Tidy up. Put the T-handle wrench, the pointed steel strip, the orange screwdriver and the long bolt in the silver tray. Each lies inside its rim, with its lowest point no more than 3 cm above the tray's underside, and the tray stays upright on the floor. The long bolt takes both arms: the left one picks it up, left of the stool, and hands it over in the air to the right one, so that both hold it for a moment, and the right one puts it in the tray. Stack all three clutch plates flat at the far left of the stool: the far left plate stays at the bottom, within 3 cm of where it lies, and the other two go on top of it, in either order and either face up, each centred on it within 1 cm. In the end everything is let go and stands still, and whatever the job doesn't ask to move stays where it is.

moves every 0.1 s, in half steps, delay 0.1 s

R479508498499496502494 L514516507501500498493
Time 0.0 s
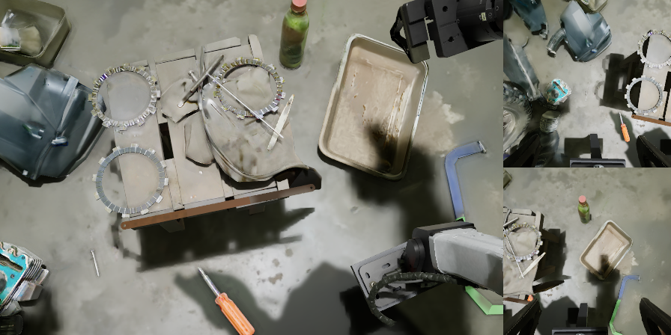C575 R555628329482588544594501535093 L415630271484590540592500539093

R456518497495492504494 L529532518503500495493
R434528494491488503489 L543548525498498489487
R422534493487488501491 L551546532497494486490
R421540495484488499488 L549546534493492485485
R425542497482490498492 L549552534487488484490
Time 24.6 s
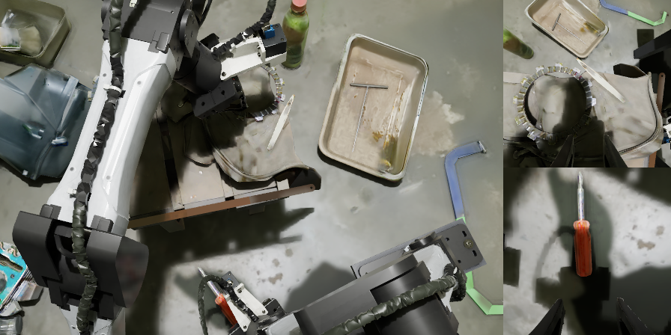C575 R500736236479597512579510560049 L496663319545589502530487406029

R471524504500498510500
R472518505500498507500
R477516506501498506500
R483520510
R490520510
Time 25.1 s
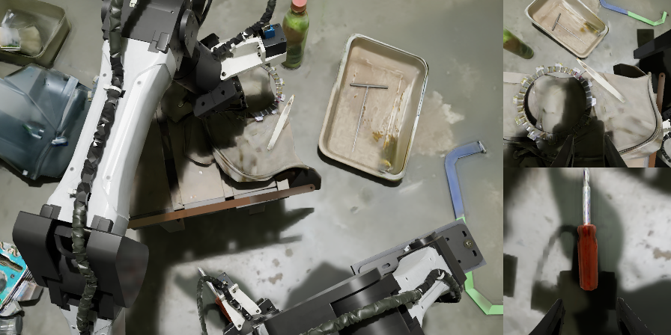C575 R497742236477597511579512560049 L496663319545589502530487406030

R492518512
R492516509
R490516510
R493516510
R495510511
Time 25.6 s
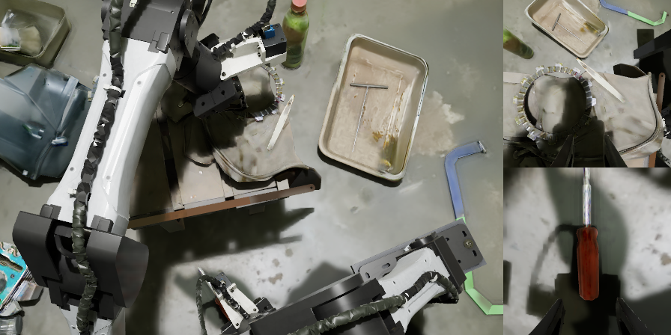C575 R496747237476597511579512560049 L496663319545589502530487406030

R498504511
R499500509
R497500508
R499500509
R499500509
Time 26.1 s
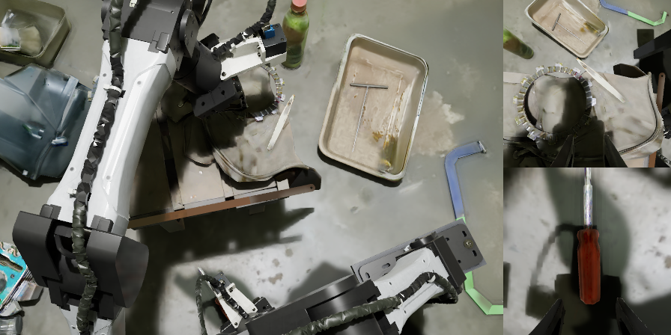C575 R495748237476596511579513560049 L496663319545589502530487406030

R502500508
R503500507
R502500504
R502500504
hold
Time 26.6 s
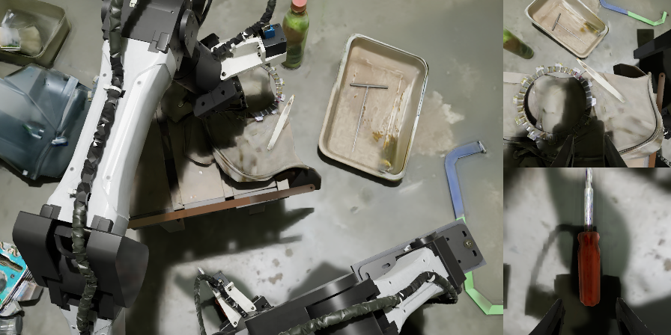C575 R495748237476596511578512561049 L496663319545589502530487406030

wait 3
R494524505 L513522499504502508500
R487542508 L522540496508506513500
R483554508 L531550494510508517500
R483534500 L520528499511504512500
R479522495498498506500 L512510511514500507500
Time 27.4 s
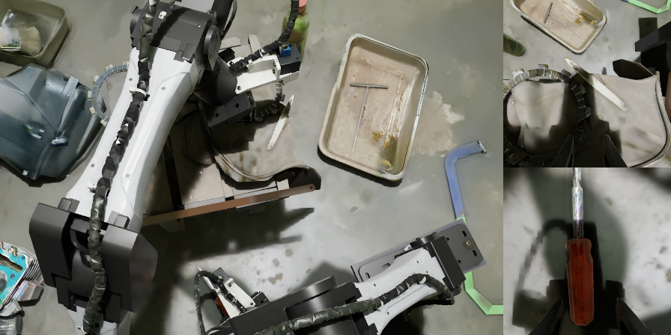C575 R495755240478597513579509561049 L501671316539592499526488404030

R477518494497498508500 L504504515513498502500
R481522496 L502510511511496502500
R487522498 L503506509509496501500
R487518498 L504502508509496501500
R486516495 L508500506510498500500
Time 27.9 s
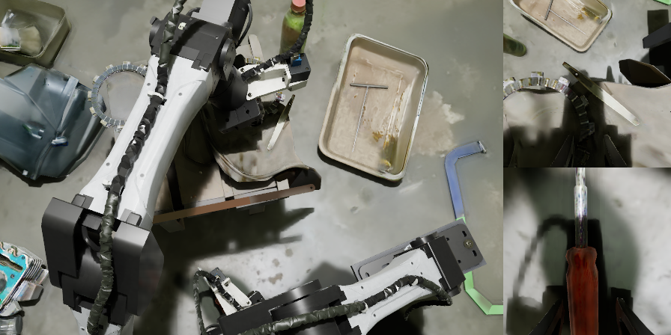C575 R493759240477596513578511561049 L502676318535593502526492404030

R487516498 L508502503507500500500
R489516498 L506502502507498500500
R491514499 L504496505507498500500
R492508497 L502496501506498499500
R495504497 L499492502
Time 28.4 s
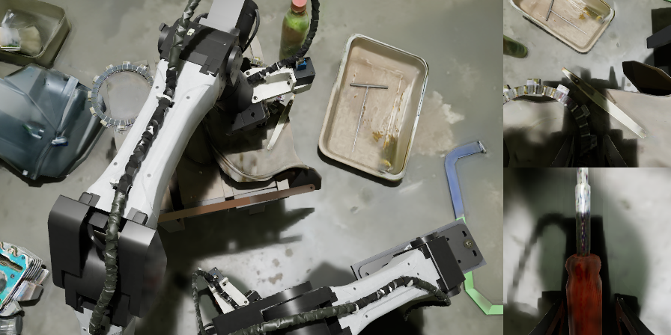C575 R491762240476596513578511561049 L504679318535594504526494403030

R495500497 L498492499
R495500497 L498492499
R498500496 L498492499
R498502496 L498492499
R498502496 L498492499
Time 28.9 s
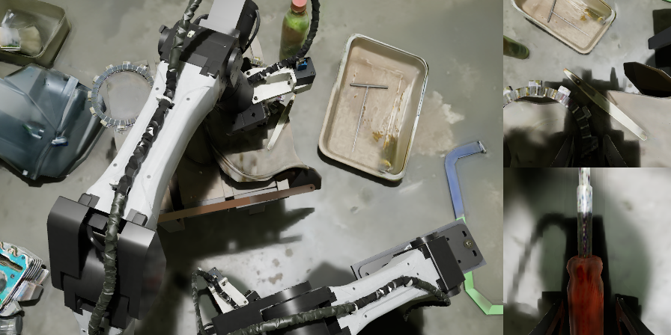C575 R491762240476596513578512561049 L504679318535593505526495403030

R498500496 L498492499
L500494500
L500496500
hold
hold
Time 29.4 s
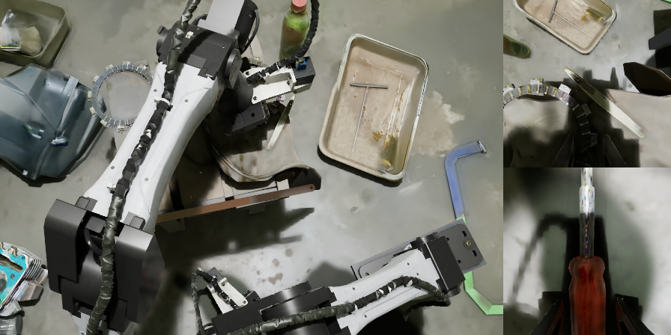C575 R491762240475596513578512561049 L504678318535593506526496404030

hold
R498500499498500499460 L500500500500500500470
R500500500498500499460 L500500500500500500470
R501502498498500499468 L500500500500500500486
R503502499499500497470 L500500500500500500486
R503500499501500498470 L500500500500500500486
